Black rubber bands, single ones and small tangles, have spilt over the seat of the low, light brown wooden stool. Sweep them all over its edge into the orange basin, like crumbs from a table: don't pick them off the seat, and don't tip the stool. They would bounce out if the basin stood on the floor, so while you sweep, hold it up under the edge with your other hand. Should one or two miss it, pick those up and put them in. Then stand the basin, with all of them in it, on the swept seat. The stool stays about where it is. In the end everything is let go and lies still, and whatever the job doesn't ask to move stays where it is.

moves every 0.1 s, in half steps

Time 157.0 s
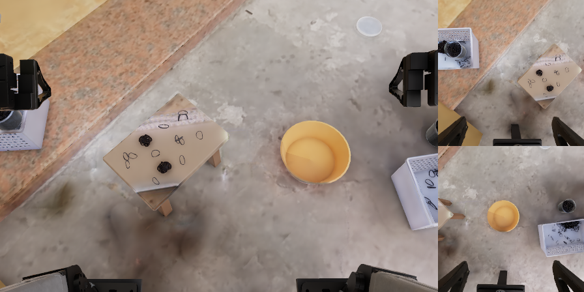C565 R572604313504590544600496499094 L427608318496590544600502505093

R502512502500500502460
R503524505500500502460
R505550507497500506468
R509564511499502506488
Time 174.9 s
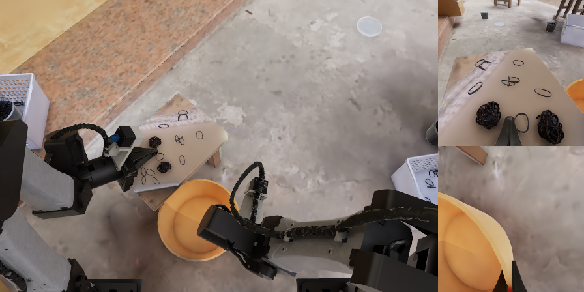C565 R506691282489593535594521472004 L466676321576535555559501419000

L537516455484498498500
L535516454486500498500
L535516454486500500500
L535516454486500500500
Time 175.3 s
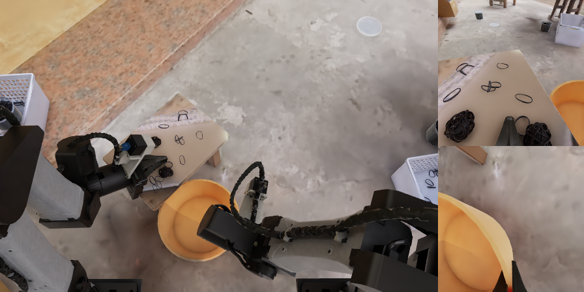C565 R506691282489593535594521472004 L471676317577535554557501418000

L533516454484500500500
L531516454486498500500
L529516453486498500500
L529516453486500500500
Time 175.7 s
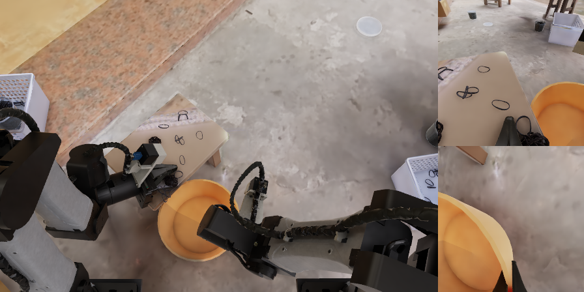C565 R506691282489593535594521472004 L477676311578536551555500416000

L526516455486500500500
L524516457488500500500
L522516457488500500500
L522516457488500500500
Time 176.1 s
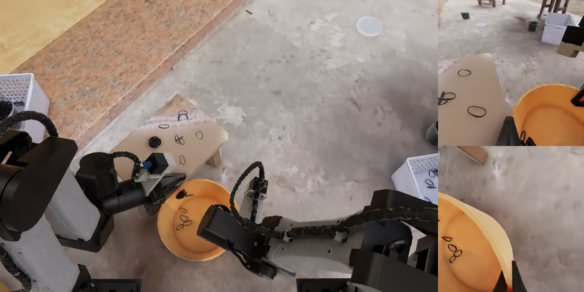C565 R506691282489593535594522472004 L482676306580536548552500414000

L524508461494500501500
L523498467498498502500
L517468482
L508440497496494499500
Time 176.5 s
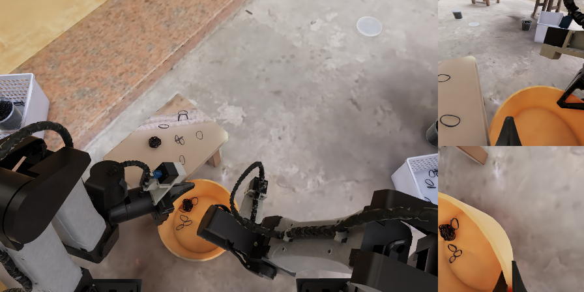C565 R506691282489593535594522472004 L487673302581535547549501413000

L501440504496492499500
L485466524488492500500
L473500537475494505500
L473506535479496505500
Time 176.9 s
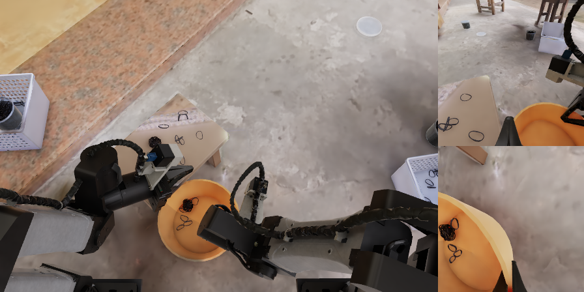C565 R506692282489593535594521472004 L485664308580534550552501415000

L472500545490500503500
L470506544492504501500
L461508561494502499500
L471506547
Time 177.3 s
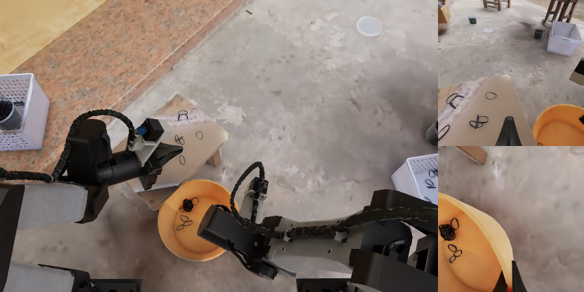C565 R506692282489593535594521472004 L480664319578536550554498416000

L474502545
L471502549500506500500
L462500568
L471502551
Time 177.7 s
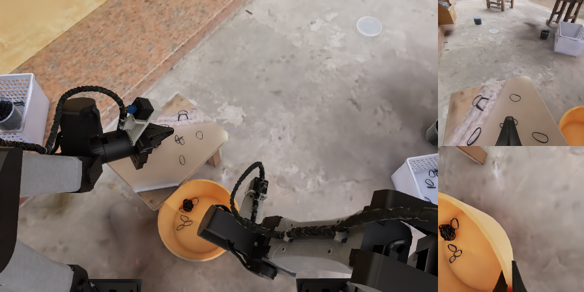C565 R506692282489593535594521472004 L474663330578536550554499416000

R503500505 L474504545
R507500509 L471508547496506497500
R509498511 L463506564
R507498511 L472504545
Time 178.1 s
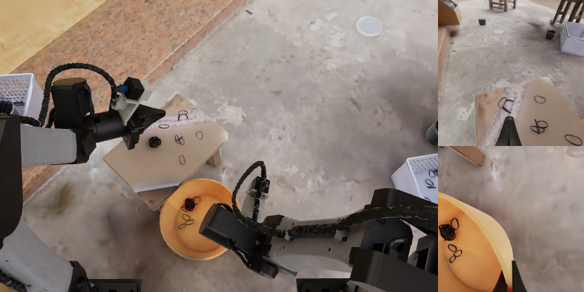C565 R508692283490593535593521471004 L469663341579536550554500416000

R510496515 L477514533
R511496520 L482526528
R508496517 L483524524
R505492519499496504498 L488528513
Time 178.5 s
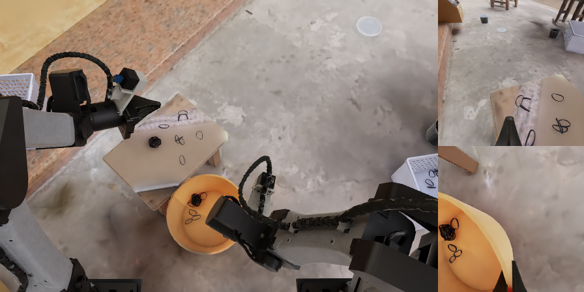C565 R511693286492593535593519470004 L466666346579537549553498415000

R505490521499494506498 L496530497
R510490528499494506498 L501524496
R510490528499494506498 L498514498
R499488520501492506498
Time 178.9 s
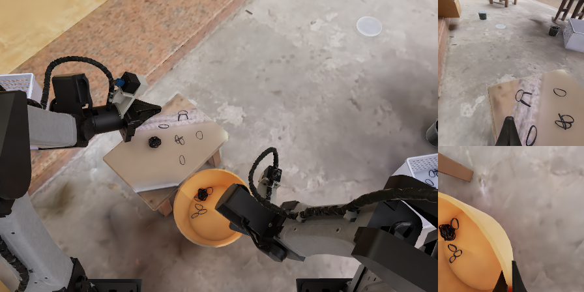C565 R514693290493594534593519469004 L466670346579537548553496415000

R496488516501492506498
R496488516501492506498
R500488518501494508498
R498486516501496508498
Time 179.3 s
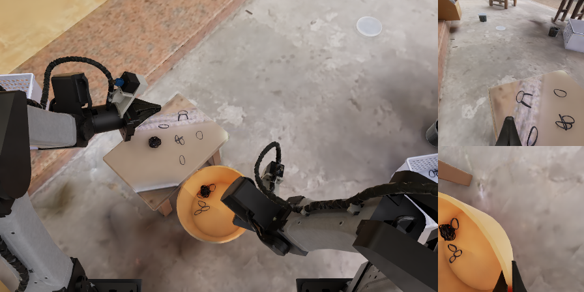C565 R516693292492594534594518470004 L466669346580536548552498415000

R496486514501494508497
R494486515501494506498 L501506496
R496486516501496506498 L501506496
R492488511501496506498 L501504496
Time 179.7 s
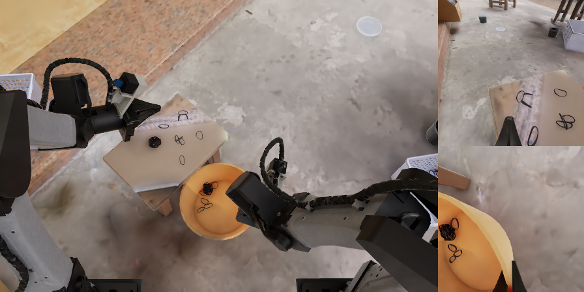C565 R517693293492594533594518470004 L465670346580536548552498415000

R489488509501496508498
R487486506501496508498
R487486506503496508498
R487486506503496506498
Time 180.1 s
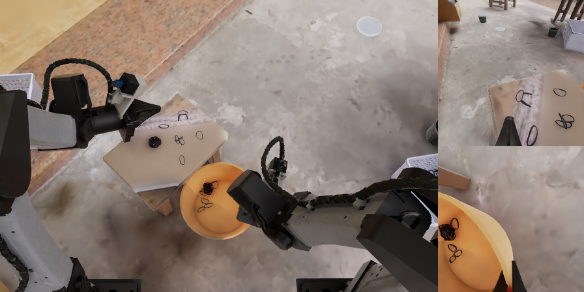C565 R517693293492594533594519471004 L466670346580536548552498415000

R487486506503496506498
R489488505501498506498
R491492505
R495496503
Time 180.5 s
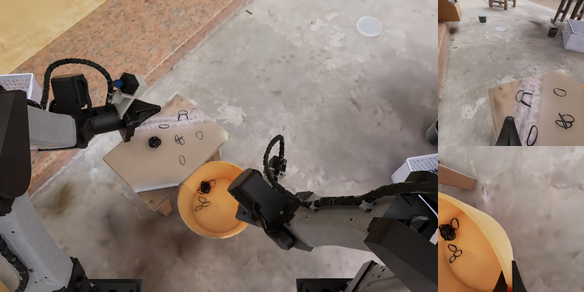C565 R516692294489594534594521472004 L466670346580536548552498415000

R496498501
R496498501
R497498504
R498498502
R498498502
R498498502
R497498504
R497498504
hold
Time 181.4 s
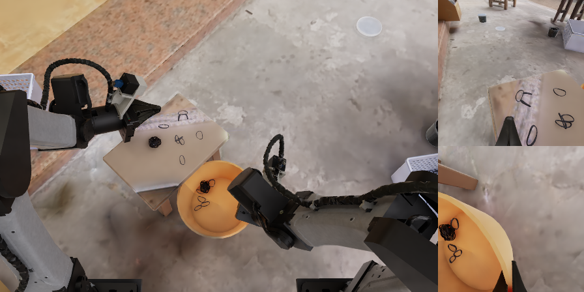C565 R516691294488593534593522472004 L466670346580536548552498415000

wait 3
R504500503 L500510502
R507500507 L500520502
R511500510 L498534502
R511502512 L497544504
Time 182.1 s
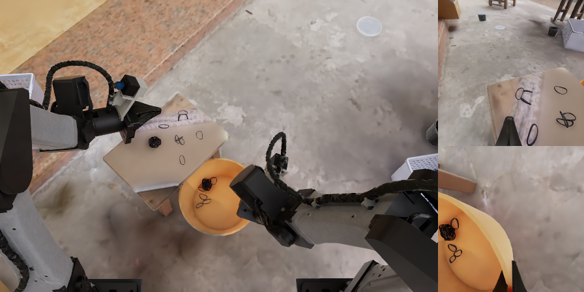C565 R517691295489593534593522471004 L466673345580536547552496415000

R509500511 L499546496494498499500
R509500511 L500542488488498498500
R505500507 L512528484492496501500
R500500502 L523526477492494501500
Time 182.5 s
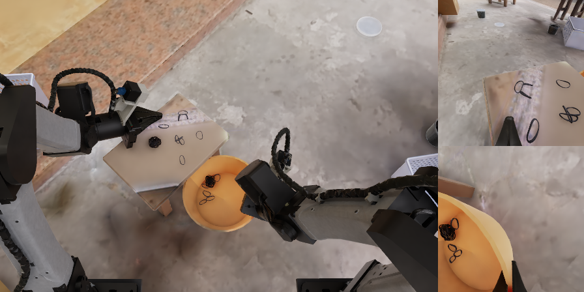C565 R519691297489594534593521470004 L466676345580536548553496415000

L532526472492492501500
L539526467488492502500
L548524462486492502500
L548526460484492502500
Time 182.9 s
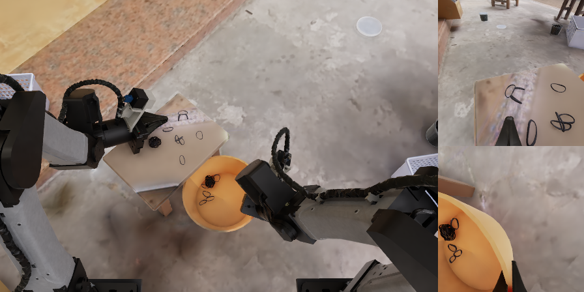C565 R519691297489594534593521471004 L470676342578535552555500416000

L546526460482492500500
L542526461482492500500
L542526459482492500500
L542526457482492500500
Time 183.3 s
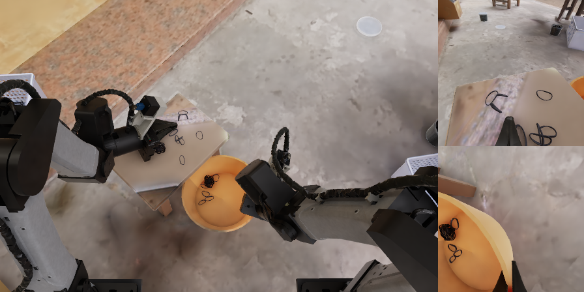C565 R519691297488593534593522471004 L476676338577535554557500418000

L540526455482494502500
L538526455482494502500
L537526455484494502500
L537526455484494502500
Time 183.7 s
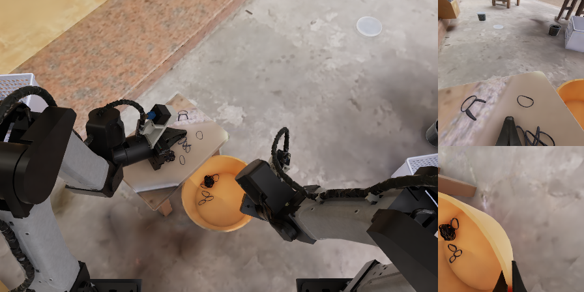C565 R519691297488593534593522471004 L481676333576536555558500419000

L535526454484494502500
L535526452484496502500
L533526452484496502500
L531526452484496502500
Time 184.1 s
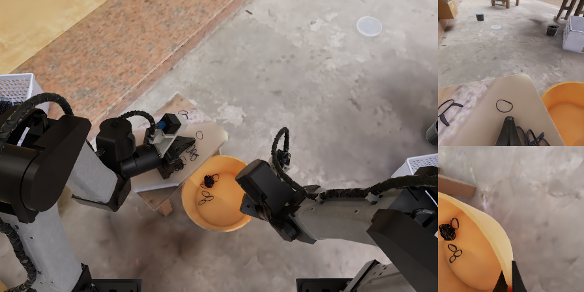C565 R519691297488593534593522471004 L486676328575536556559501419000

L529526449484496502500
L529526449484498502500
L527526449484498502500
L527526449484498502500
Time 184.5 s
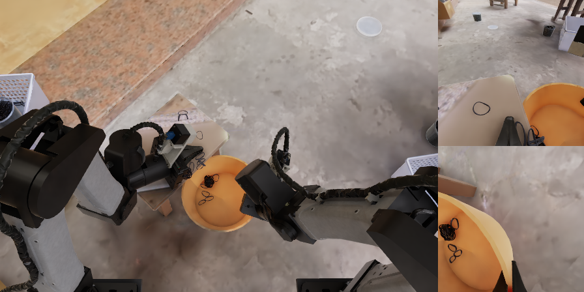C565 R519691297488593534593522471004 L491676323575535556559501419000

L527524449486498502500
L525524449486500502500
L523498467490498501500
L521472483496498499500
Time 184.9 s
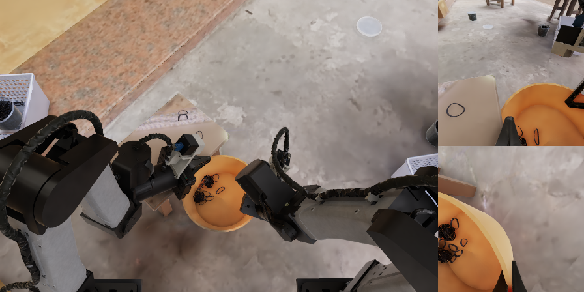C565 R519691297488593534593522471004 L495676317576536554558499419000

L514444502
L507422523
L502438527
L488470547496496501500
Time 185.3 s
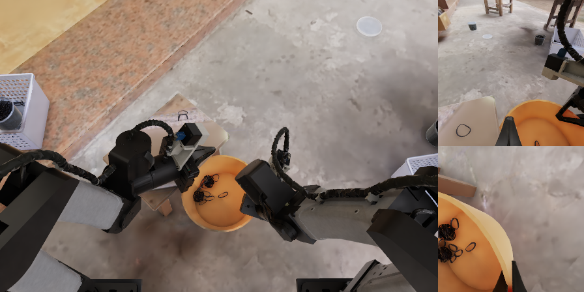C565 R519691297488593534593522471004 L497664318577533554557501418000

L470502560492496503500
L459504577492496503500
L463500580
L467500576
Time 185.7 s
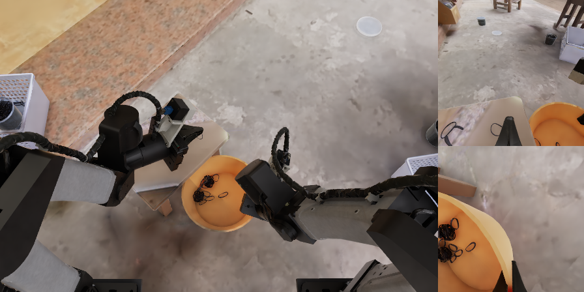C565 R519691297488593534593522471004 L490664331574536557561498421000

L468502574500506500500
L479504554500506500500
L478502556502508500500
L475500561502508500500
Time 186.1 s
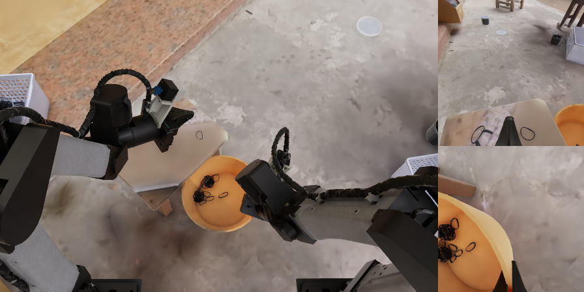C565 R519691297488593534593522471004 L485664341575537555561497420000

L465498578504506501500
L476498557
R507500507 L481510548
R513500512 L484520540
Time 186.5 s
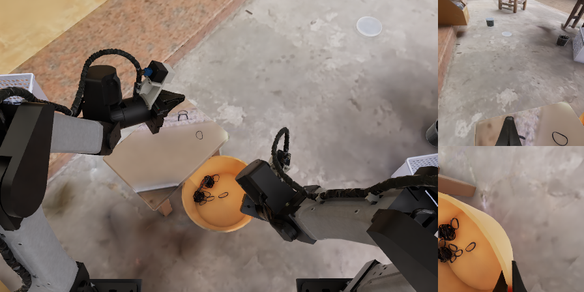C565 R519691297489593534593522471004 L480665350575536555560497420000

R513500512 L486520541
R518500517 L488524529
R519500521 L498526514
R515500520 L505522509
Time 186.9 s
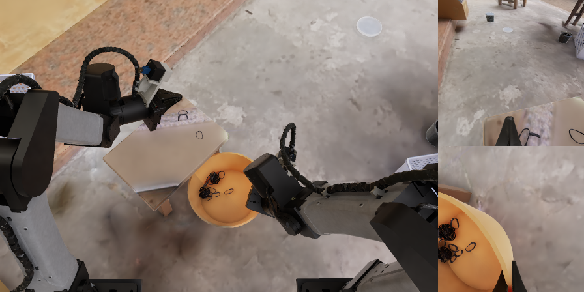C565 R522692300489594533593521470004 L477670353575538554559495420000

R512498518 L503508510506502501500
R510500515 L504494513510502499500
R512500518 L504490515510500499500
R510500515 L504490515510500499500
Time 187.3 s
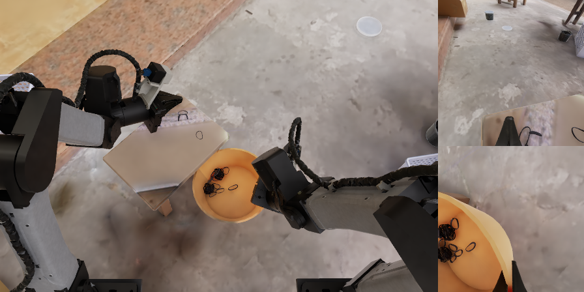C565 R525691302489594534593522470004 L478671353575538553559495420000

R508500515 L502492512508500499500
R506500515 L503494510506500499500
R508500515 L503496508
R504500513 L503496506
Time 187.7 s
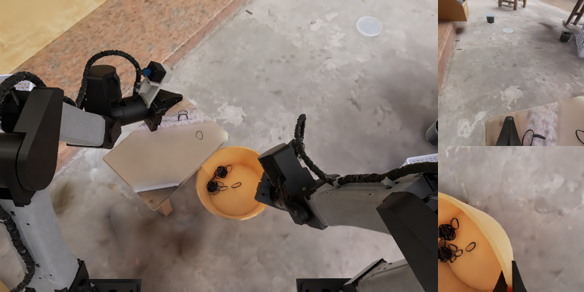C565 R527691303489594533593521470004 L478670354576536555559498420000

R501500510 L501496504
R497500510
R495500507
R495500507
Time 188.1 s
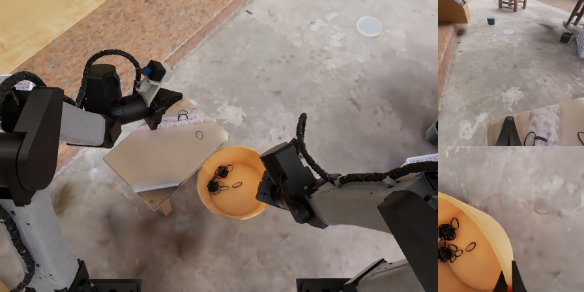C565 R527691304489594533593521471004 L478670355576536555559498420000

R495500507
R497500508
R497500508
R497498508
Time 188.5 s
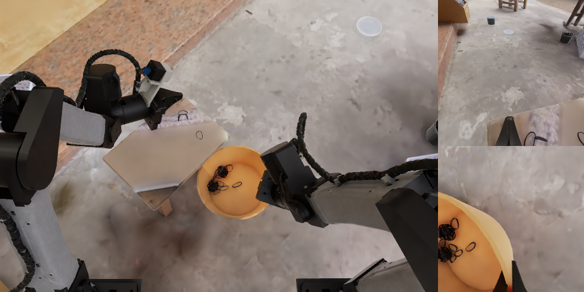C565 R527692304488594533593522472004 L478670355576536555559498420000

R495498505
R497498504
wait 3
L500512500
L500522500
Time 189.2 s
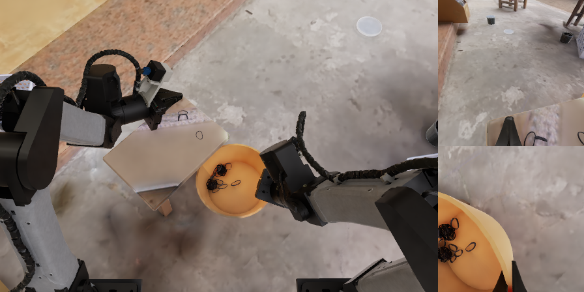C565 R526691305488593534593522472004 L478671355576536555559498420000

L500532500
L500534502
L499534494498500502500
L500534488492500501500
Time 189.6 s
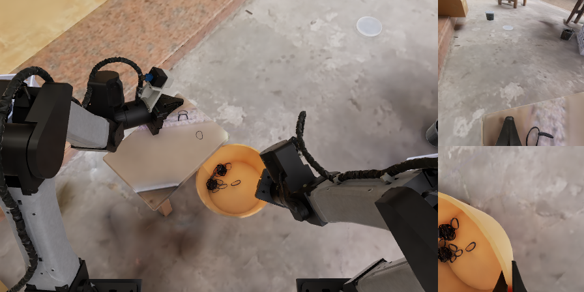C565 R526691305488593534593522472004 L478676355576536554559496419000

L505532478488502502500
L513536467486502502500
L520536460486504502500
L529536451485506504500
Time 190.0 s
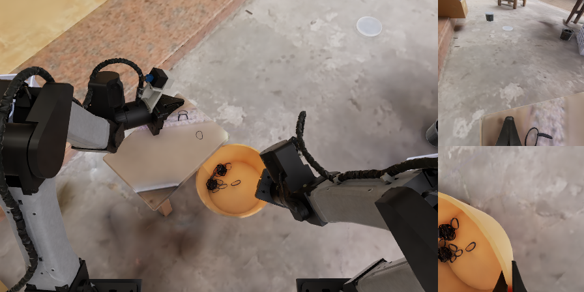C565 R526691305488593534593522472004 L478676354576536554559497419000

L538538445483506504500
L541538439483506504500
L541536433481506504500
L542536431479506503500
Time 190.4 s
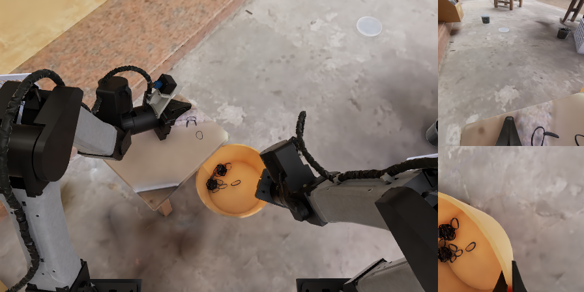C565 R526691305488593534593522472004 L483676351577535553557501418000

L542536431478506501500
L539534433478504501500
L538534432477504503500
L538534430477504503500
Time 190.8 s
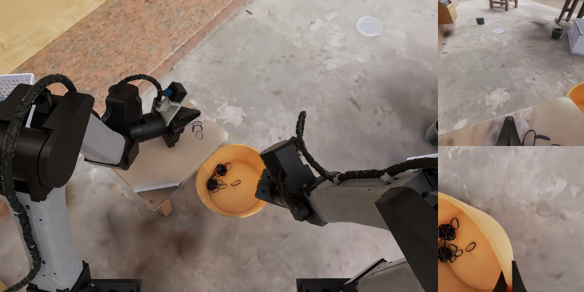C565 R526691305488593534593522472004 L489676346578535552555501416000

L536534430479502503500
L534534432479502503500
L531532434479502503500
L529532433479500503500
